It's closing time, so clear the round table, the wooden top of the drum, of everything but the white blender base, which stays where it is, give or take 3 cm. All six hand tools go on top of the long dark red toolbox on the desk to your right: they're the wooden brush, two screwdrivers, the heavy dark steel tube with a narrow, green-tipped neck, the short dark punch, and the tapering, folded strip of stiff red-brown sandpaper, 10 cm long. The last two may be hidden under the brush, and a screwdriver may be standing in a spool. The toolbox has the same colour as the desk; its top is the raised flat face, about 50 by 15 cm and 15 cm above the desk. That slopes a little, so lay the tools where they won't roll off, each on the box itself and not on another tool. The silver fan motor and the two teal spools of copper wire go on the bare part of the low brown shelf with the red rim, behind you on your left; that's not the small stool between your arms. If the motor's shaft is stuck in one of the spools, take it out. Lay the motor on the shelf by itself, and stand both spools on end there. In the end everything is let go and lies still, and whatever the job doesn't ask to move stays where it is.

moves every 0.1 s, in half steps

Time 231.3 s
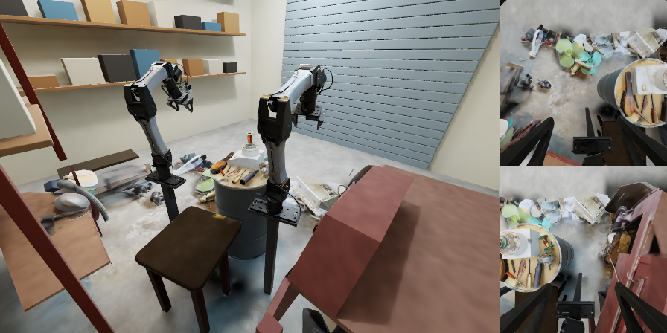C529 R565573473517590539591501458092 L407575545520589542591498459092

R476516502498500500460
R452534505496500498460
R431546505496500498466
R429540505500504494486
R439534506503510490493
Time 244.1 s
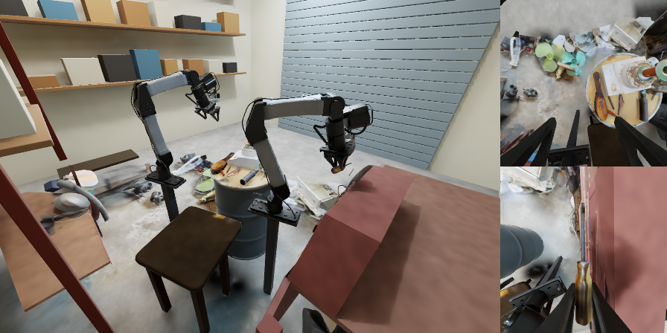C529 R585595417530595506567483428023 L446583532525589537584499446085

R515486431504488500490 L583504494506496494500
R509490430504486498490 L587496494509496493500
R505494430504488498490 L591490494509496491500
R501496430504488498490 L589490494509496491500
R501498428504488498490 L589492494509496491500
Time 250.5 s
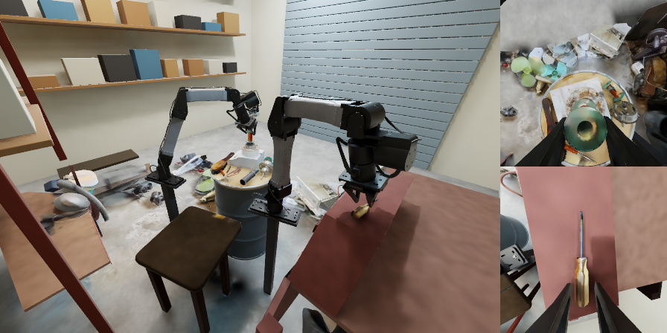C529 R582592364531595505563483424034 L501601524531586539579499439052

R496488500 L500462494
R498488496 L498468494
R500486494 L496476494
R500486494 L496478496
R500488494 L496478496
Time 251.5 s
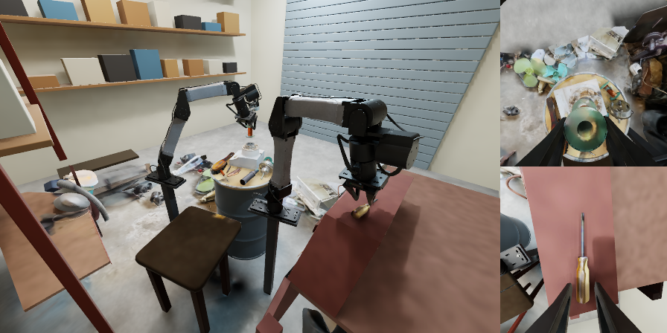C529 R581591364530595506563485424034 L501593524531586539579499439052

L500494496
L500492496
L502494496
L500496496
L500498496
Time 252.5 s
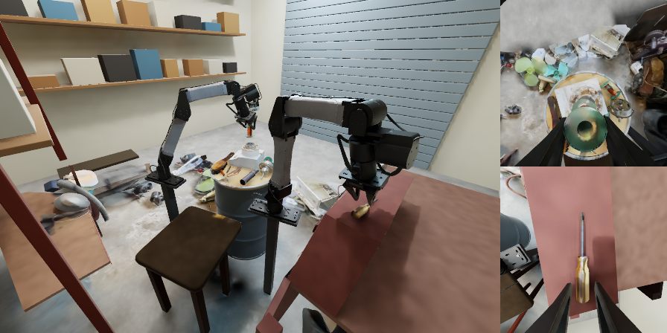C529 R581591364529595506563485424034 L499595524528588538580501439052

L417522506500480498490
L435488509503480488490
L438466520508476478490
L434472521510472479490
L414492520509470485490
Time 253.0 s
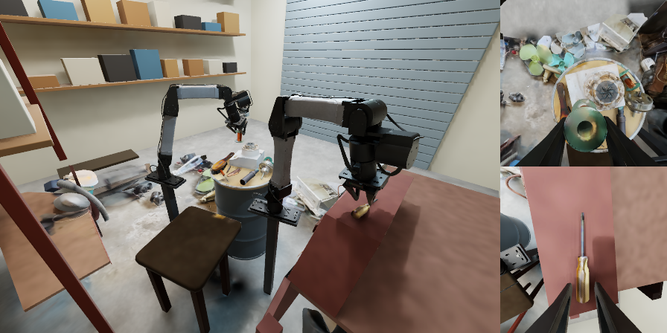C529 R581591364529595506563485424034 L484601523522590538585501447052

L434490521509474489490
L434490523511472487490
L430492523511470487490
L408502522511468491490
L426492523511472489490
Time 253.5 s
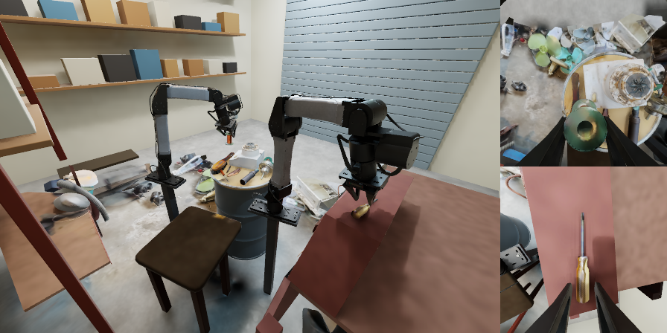C529 R581591364529595506563485424034 L470604524517590541591502459052

R504496524500500500508 L428492523513472489490
R506492553500498500508 L424498523513472489490
R509488575500496500505 L408508520511470493490
R501488568 L424500521511474493490
R497496570502502500500 L426500521513474493490
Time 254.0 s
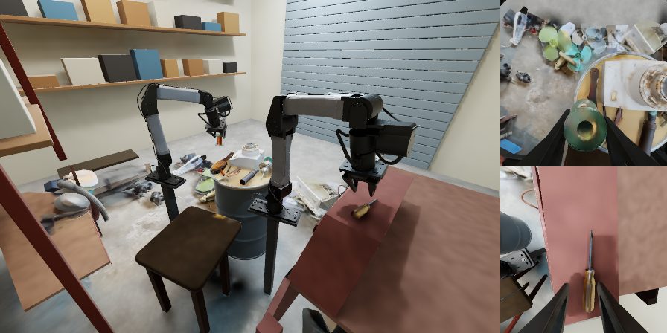C529 R584589372530595506566483427042 L456607526512589543596501471052

R495508576504504502500 L423504519513472493490
R498514588506502502500 L406514520510470495490
R499508566 L423504519510474495490
R502506560500506498500 L425504519512474495490
R504508562500506498500 L421510517512474495490
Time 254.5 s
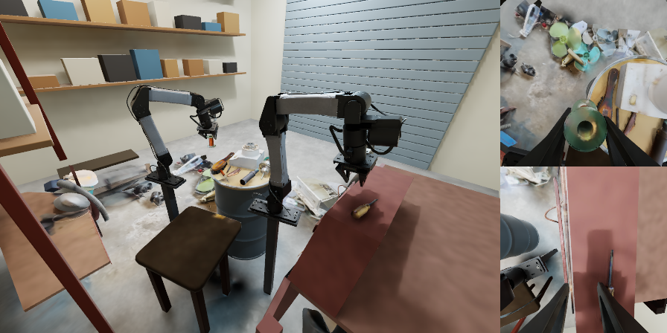C529 R584590387527596510569488429042 L442610527507589545599500483052

R507512579500502498500 L405518515510470497490
R506506557 L421510515510474497490
R506506555500506496500 L425510515512476497490
R510508557500508496500 L419516514510476497490
R511512573500504498500 L403522515510472499490
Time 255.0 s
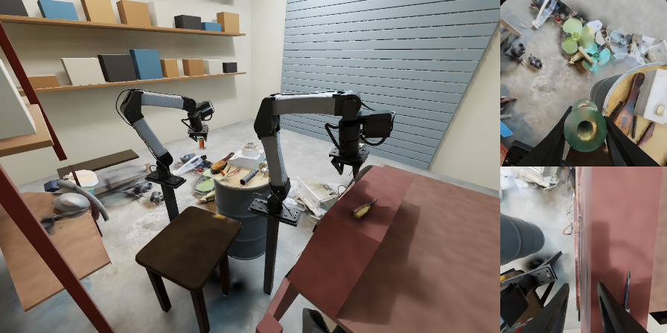C529 R585592402525596512572490432042 L427614528501589546600500498052

R508508555498506496500 L425514513510478499490
R506508553498508494500 L431514511510482499490
R506510557500510494500 L425518511510482501490
R507510571500506494500 L407524512508478501490
R506506553500508494500 L429518507508484501490
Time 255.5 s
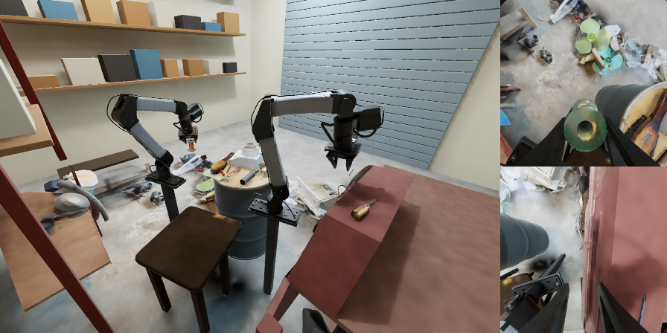C529 R586593416523596514575491435042 L411618530492588547599500515052

R504506550500510494500 L435520506508486501490
R498508556501510492500 L433524505506488498490
R495510572501506492500 L417528506506482498490
R496506554501508492500 L435520506506488498490
R497506550503510492500 L443520506506492498490
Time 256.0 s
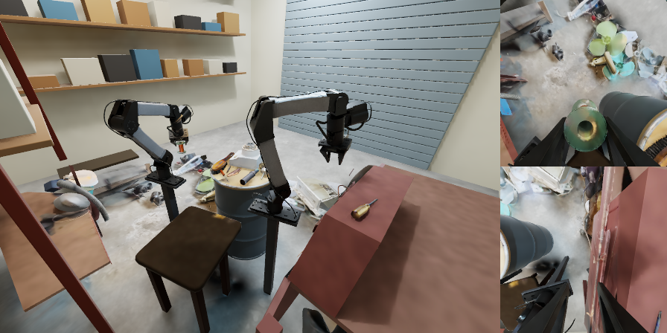C529 R584595429522596514577492436042 L396621531485588546596501529052

R492508554503510492500 L439524508506490498490
R485510567503506492500 L423530507506486498490
R488506551503508492500 L444522504506492498490
R487506547503510490500 L448520502508494499490
R482506551503510490500 L442522500510492499490
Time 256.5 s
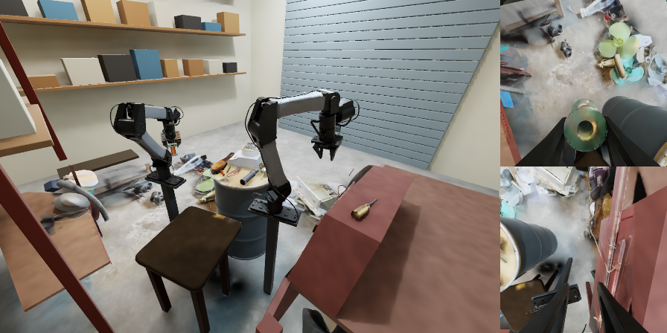C529 R580596441521597515578493438042 L382626530480588542591501541052

R473508564505506490500 L426528495510486499490
R483504547505508492500 L444522496508492501490
R481506543505510492500 L450518495508496501490
R475506546505510492500 L447520490510494501490
R462510559507506492500 L429526481510488501490
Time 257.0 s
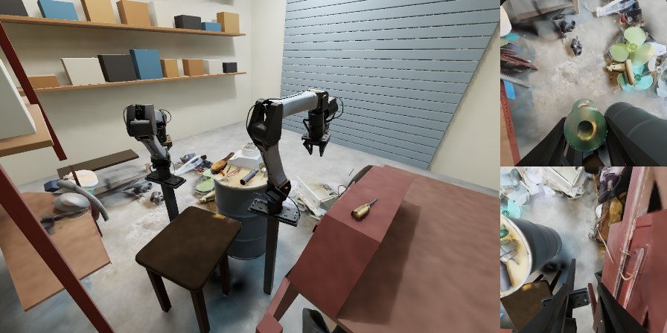C529 R572598452520597516581493441042 L368631526475589538585501553052

R473508542507508492500 L449520486510492503490
R473508538507512490500 L453518485510496503490
R467506540507512490500 L451520481512494503490
R454508551507506490500 L434526469510488503490
R467506538509508493500 L453520479510494505490
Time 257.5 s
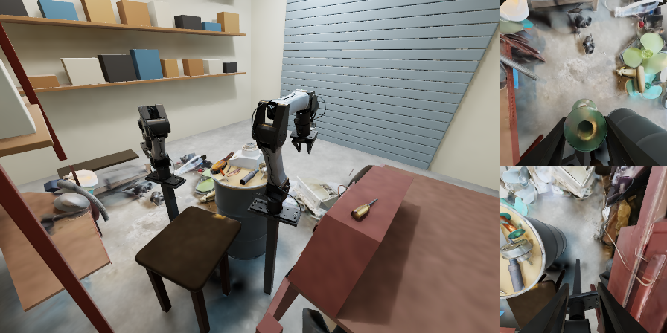C529 R562599462519597517583493444042 L355635519470589534576501565052

R470506534509512493500 L457518479510496505490
R463508536509512493500 L456522471510494505490
R451510545509508493500 L445528456508488503490
R465510536506508494500 L460524469508494503490
R467512536506510494500 L466524470508498505490
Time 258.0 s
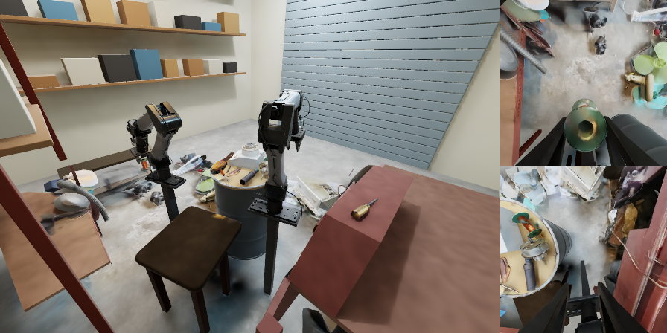C529 R551600469519596519584494445042 L346639509467589531568500574052

R463514542506510494500 L464524463510496507490
R450514551506506494500 L455528449508490507490
R465510542508508495500 L466522464508494507490
R469508544508510495500 L466522468508498507490
R464504550513510493500 L460522463508496507490
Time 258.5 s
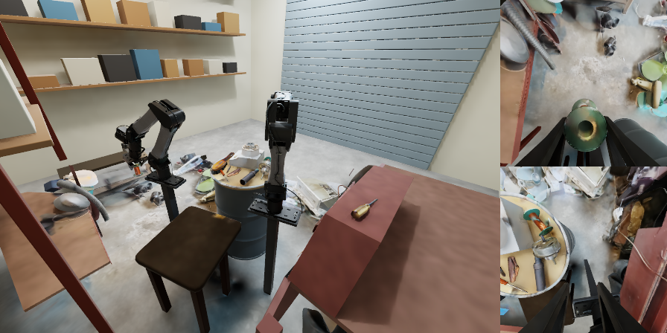C529 R542602474518597517584494447042 L339643500464589528560500580052

R450502559512506495500 L451528448508490507490
R464496552514508495500 L464520465507494509490
R466494554514508495500 L462516467507496511490
R462494555514508495500 L456516463507494513490
R448498562514504495500 L450524446505488510490
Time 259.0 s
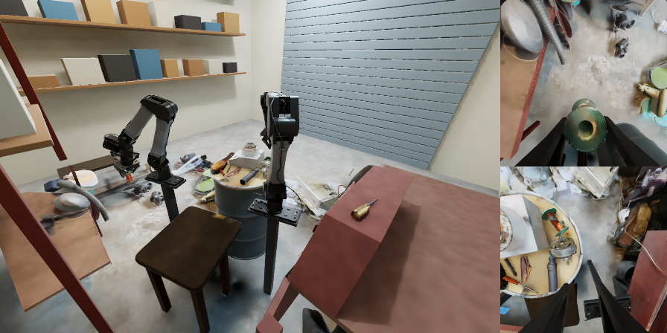C529 R530605482518597518586494449042 L331649487463590522548498588052

R460498553514506495500 L456514463505492512490
R462498551514508495500 L448506464505494514490
R458496555514506497500 L439502460507492517490
R445498564514504497500 L430506445505486516490
R458498553514504497500 L439500460505490518490
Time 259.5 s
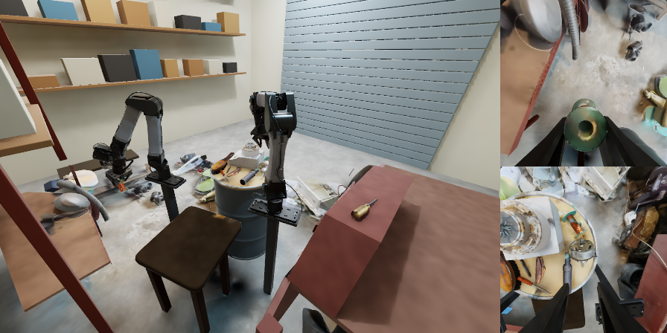C529 R519606490517597519587494451042 L325655476462591518537497593052

R458498551514506497500 L437498459503492518490
R456498553512506497500 L433500455503490518490
R444498562512504497500 L428506441503484516490
R456502551512504497500 L441500456503488516490
R457502547512504497500 L441500454503488514490
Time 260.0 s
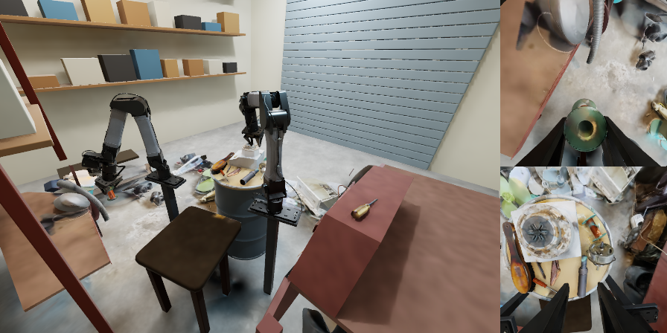C529 R508607498516596521588495453042 L316659465459590513527498596052

R454500549512504497500 L439502450503486514490
R442500560512502497500 L434510437501482512490
R457502547510502497500 L447504452501486512490
R457504545508502497500 L447504452501486512490
R455502547508502497500 L446506444501482512490
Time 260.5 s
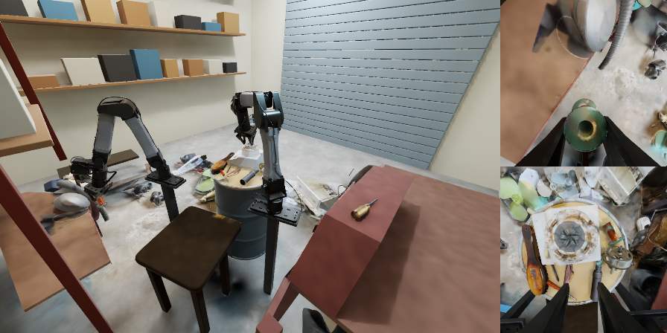C529 R498608507515596524589498455042 L307662455456589509518499598052

R442502556510500497500 L439512432501476510490
R457506539506502496500 L452508444501480510490
R460510533504502496500 L452508444501480508490
R459512537504502496500 L450510438499476508490
R447514544504500496500 L443516426500472506490
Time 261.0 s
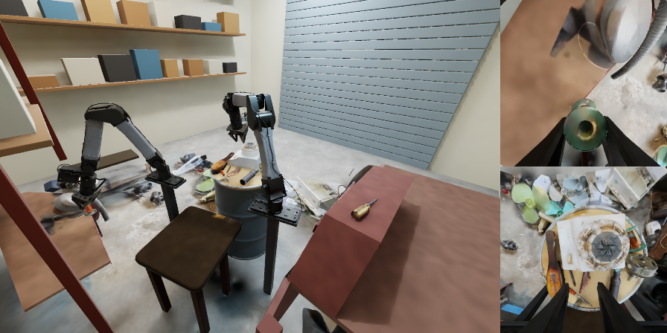C529 R486609516512595528590501457042 L297667444454589505507498600052

R460516531502500494500 L458510439498476506490
R464530524502502494500 L458510439498476506490
R470542522500502494500 L456512435498476506490
R464550530502502494500 L451518426500474506490
R468546530504502494500 L464516437500476504490
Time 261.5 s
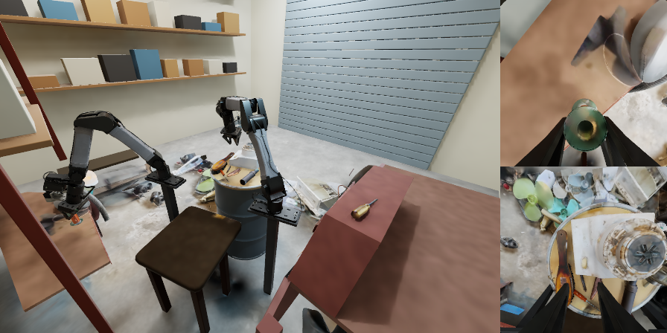C529 R478617521512596526591499459042 L288671432452588498494499600052

R470538528506502496500 L472512448500478502490
R474526530508502497500 L477510456500480502490
R474520534512502499500 L477512460500482502490
R476522532512502499500 L487514463500482500490
R480522527510504499500 L492512467502484498490
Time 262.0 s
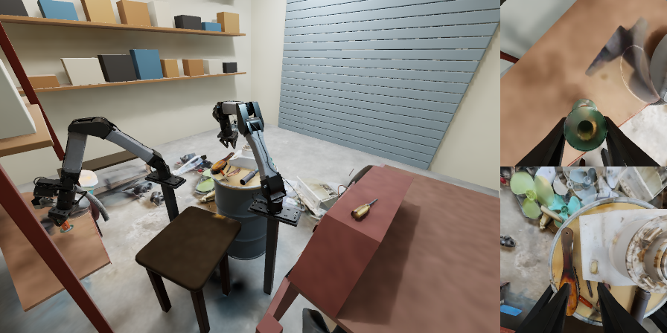C529 R473622523512596525592499460042 L282673424451587493486500599052

R482518527510504499500 L496510474502486498490
R484516527510504499500 L496508476502486498490
R484514525510502497500 L498508478502488498490
R484514523510502497500 L497510480502488498490
R484514523508502497500 L500510478500488498490
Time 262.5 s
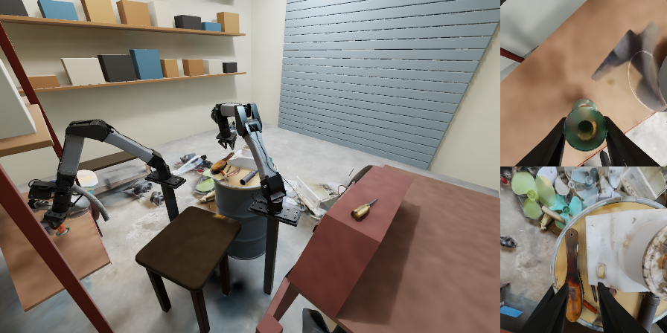C529 R471625525512596526592499461042 L280674421452587491482500598052

R489512519508502499500 L501508482500488500490
R493508518508504499500 L505506486500490500490
R495506514508504497500 L505504490502492500490
R495506514508504497500 L505502490500492500490
R497506512508504497500 L505502490500494500490
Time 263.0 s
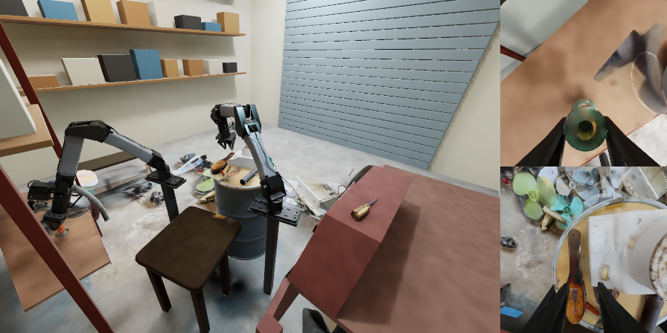C529 R470625526512596527592499460042 L279675420453588490480500598052

R497506514508504497500 L505502490500494500490
R497506512506502498500 L505502492
R499506508 L502502494
R500504504
hold
